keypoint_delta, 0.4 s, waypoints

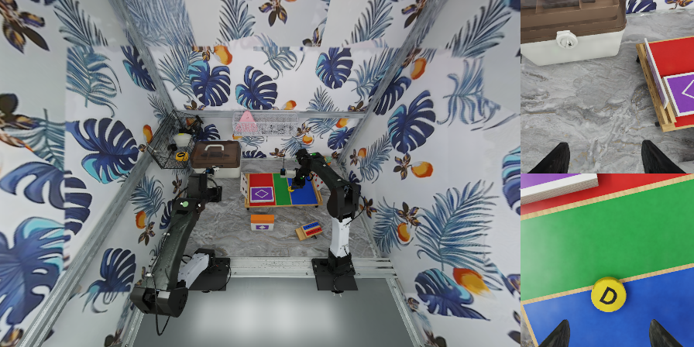R 207 763 537, -25 97 6, 18 -2 98, 64. L -215 629 408, 7 69 73, 100 1 -10, 60. Camera 899, 1 78 63, 100 -1 0

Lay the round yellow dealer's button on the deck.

R494546506501500504499500496 L500500500505500499496500500
